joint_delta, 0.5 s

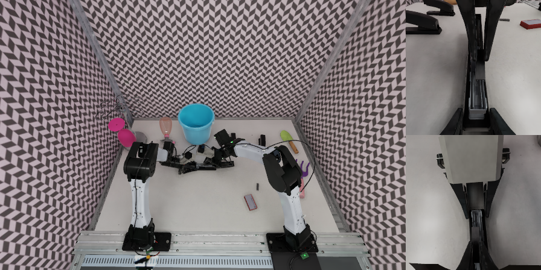R joints 34 125 89 -26 -34 -43, 362 56 60, 0 68 -73, 100 -5 -5, 9. L joints -5 127 66 -14 67 75, 365 112 13, 0 -93 -38, -100 0 2, 31. Camera -120 53 885, 64 2 -77, 1 -100 -2

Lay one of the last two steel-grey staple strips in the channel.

R507500501536483494495 L500500500500500500488
